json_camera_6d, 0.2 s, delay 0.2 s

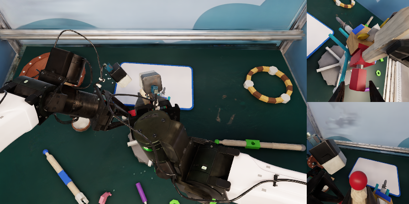R -19 -12 516, -27 -65 71, 96 -22 16, 18. L -67 34 572, 81 25 54, 38 48 -79, 40. Camera 703, 1 -54 -84
{"right": {"position": [-0.019, -0.012, 0.516], "rotation": [-0.049, -0.724, -0.688, 0.962, -0.220, 0.163], "gripper": 0.018}, "left": {"position": [-0.067, 0.034, 0.572], "rotation": [0.451, -0.844, -0.290, 0.382, 0.476, -0.792], "gripper": 0.040}}

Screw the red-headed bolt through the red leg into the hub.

{"right": {"position": [-0.019, -0.012, 0.516], "rotation": [-0.050, -0.723, -0.689, 0.962, -0.221, 0.162], "gripper": 0.000}, "left": {"position": [-0.097, 0.013, 0.542], "rotation": [0.266, -0.932, -0.248, 0.423, 0.344, -0.839], "gripper": 0.040}}
